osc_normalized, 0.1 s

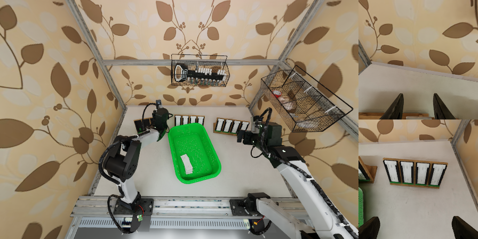R 318 -306 228, 78 -7 -63, -8 -100 1, 94. L 532 204 198, 95 22 -21, 22 -97 0, 40. Camera -47 61 792, 63 1 -77, 1 -100 -1

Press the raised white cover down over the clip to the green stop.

[0.000, 0.000, 0.000, 0.000, 0.000, 0.000, -1.00, 0.000, 0.001, -0.011, 0.000, 0.006, -0.003, 0.51]
